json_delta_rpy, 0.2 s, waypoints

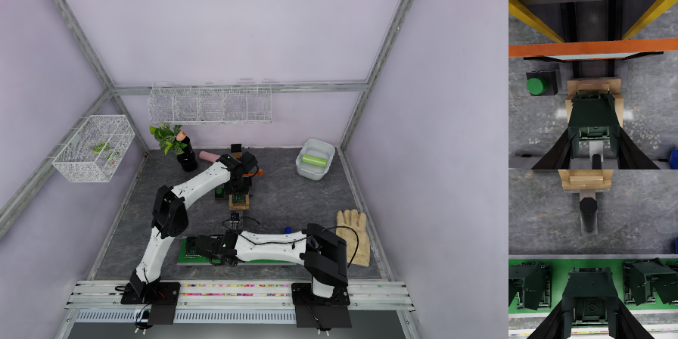R 151 -6 104, 50 0 -87, 1 -100 1, 46. L 382 4 101, 23 2 -97, 1 -100 -2, 46. Camera -128 -87 884, 63 2 -77, 1 -100 -2

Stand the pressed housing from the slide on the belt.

{"right": {"rotation": {"roll": 0.1, "pitch": 0.0, "yaw": 0.0}, "grip": 0.00}, "left": {"position": {"x": -0.8, "y": -2.2, "z": -1.0}, "rotation": {"roll": -0.3, "pitch": -0.5, "yaw": 0.2}, "grip": 0.00}}
